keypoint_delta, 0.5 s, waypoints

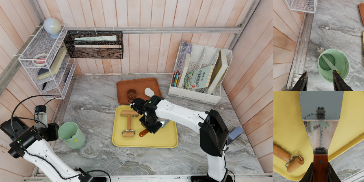R 74 782 370, 4 100 6, 71 2 -71, 21. L -380 650 313, -10 73 67, 99 0 15, 44. Camera 880, 0 78 63, 100 0 0

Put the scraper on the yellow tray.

R467519499517499484487498515 L500500500504500501495500499
